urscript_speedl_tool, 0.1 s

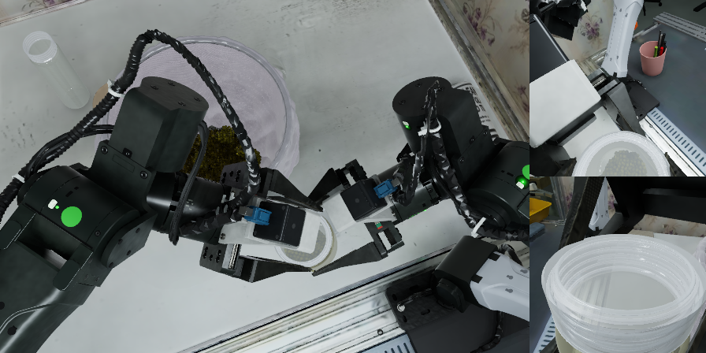R 52 553 120, -86 30 -41, -44 -6 89, 61. L 38 499 110, 88 45 -13, -23 17 -96, 57. Camera 835, 0 94 33, 100 0 0

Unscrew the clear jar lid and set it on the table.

speedl(in_tool([0.000, 0.000, 0.000, 0.00, 0.00, 0.00]), a=5) # right
rq_move(198) # right
speedl(in_tool([-0.024, -0.010, -0.031, 0.50, -0.02, -0.56]), a=5) # left
rq_move(209) # left
